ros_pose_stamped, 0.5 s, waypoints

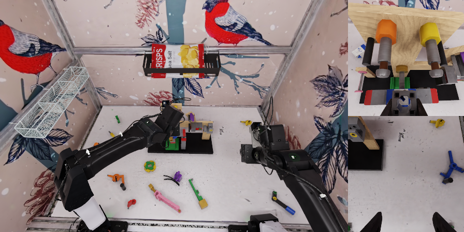R 250 -287 215, 61 1 -79, 0 -100 -1, 61. L 377 37 228, 76 -9 -64, -3 -99 12, 26. Camera -120 -6 802, 70 4 -72, 3 -100 -2
right_pose: {position: {x: 0.2504, y: -0.2867, z: 0.2149}, orientation: {x: -0.947, y: 0.001, z: -0.322, w: 0.004}}
right_gripper: {position: 0.0607}
left_pose: {position: {x: 0.3769, y: 0.0374, z: 0.2276}, orientation: {x: 0.906, y: 0.013, z: 0.419, w: 0.058}}
left_gripper: {position: 0.0255}

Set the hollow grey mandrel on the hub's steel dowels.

right_gripper: {position: 0.0598}
left_pose: {position: {x: 0.3820, y: 0.0426, z: 0.2259}, orientation: {x: 0.904, y: 0.021, z: 0.424, w: 0.045}}
left_gripper: {position: 0.0145}
